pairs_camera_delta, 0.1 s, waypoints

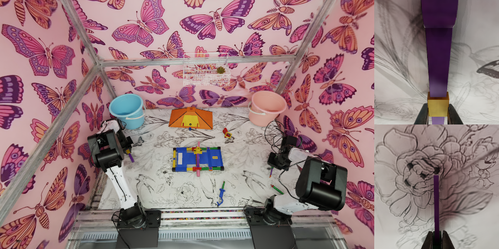R 492 231 884, 13 45 88, 87 38 -32, 8. L -366 171 962, 7 71 70, 83 -44 35, 18. Camera 872, -2 -63 -78

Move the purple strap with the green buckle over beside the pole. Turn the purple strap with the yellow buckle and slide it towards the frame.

R: position x=-40 y=+15 z=-5 rotation rx=+0.8 ry=-7.4 rz=-10.0 grip=-8 | L: position x=+16 y=-18 z=-6 rotation rx=+1.9 ry=-12.0 rz=-13.6 grip=-14
